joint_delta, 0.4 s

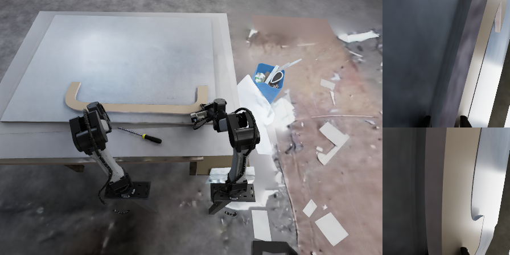R joints 11 113 47 34 -19 -97, 459 -107 38, 73 47 -50, 46 20 87, 22. L joints 26 110 44 34 -5 -93, 419 470 39, 72 45 -52, 45 27 85, 25. Camera -181 -32 989, 47 -1 -88, 2 -100 2

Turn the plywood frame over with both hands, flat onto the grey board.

R505519492531554516512 L511518483546554549498
